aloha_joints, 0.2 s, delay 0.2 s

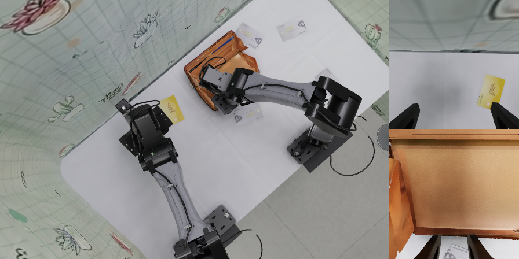R joints 26 99 59 -46 -1 26, 264 -90 21, 4 5 -100, 1 -100 -5, 35. L joints -16 86 63 -38 -8 -15, 363 158 126, 50 1 -87, 2 -100 0, 91. Camera 173 115 1280, 7 -5 -100, -65 -76 0
[-0.275, 1.498, 1.107, -0.663, -0.134, -0.261, 0.99, 0.455, 1.720, 1.024, -0.808, -0.017, 0.445, 0.38]

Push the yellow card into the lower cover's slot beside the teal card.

[-0.275, 1.498, 1.107, -0.663, -0.134, -0.261, 1.00, 0.525, 1.494, 0.879, -0.778, 0.052, 0.510, 0.37]
